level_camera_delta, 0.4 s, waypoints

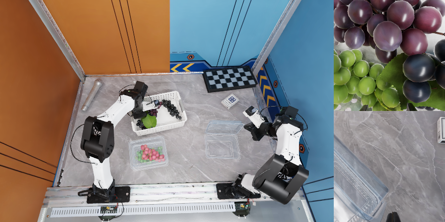R 375 827 387, -43 78 46, 74 1 68, 0. L -164 897 513, -4 97 26, 31 25 -92, 36. Camera 976, -1 86 50, 100 1 0

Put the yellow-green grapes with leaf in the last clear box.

R500500500 L498527506499503500499
